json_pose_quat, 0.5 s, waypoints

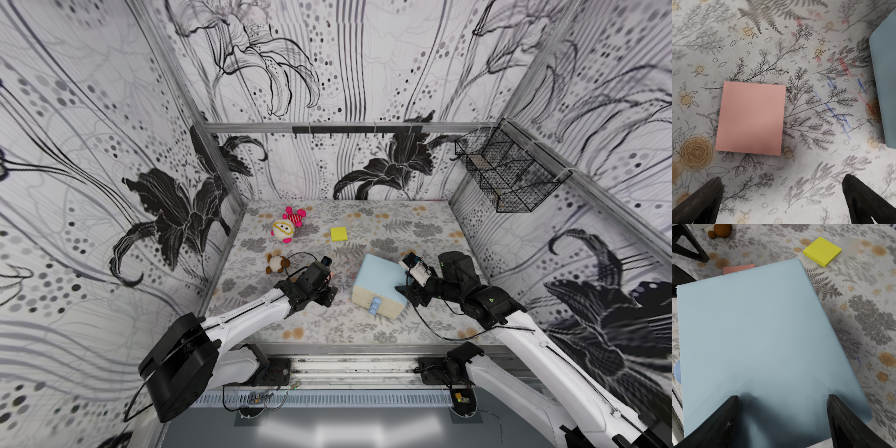R 218 -160 180, 48 54 -69, 74 -67 0, 66. L 248 113 72, 48 -24 -84, -47 -88 -2, 90. Camera -55 59 799, 64 0 -77, -1 -100 0
{"right": {"position": [0.218, -0.160, 0.180], "rotation": [0.160, -0.841, -0.374, -0.358], "gripper": 0.066}, "left": {"position": [0.248, 0.113, 0.072], "rotation": [0.061, 0.931, -0.237, 0.272], "gripper": 0.090}}

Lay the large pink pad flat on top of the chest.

{"right": {"position": [0.207, -0.164, 0.155], "rotation": [0.153, -0.855, -0.381, -0.318], "gripper": 0.067}, "left": {"position": [0.280, 0.120, 0.066], "rotation": [0.072, 0.927, -0.266, 0.256], "gripper": 0.091}}
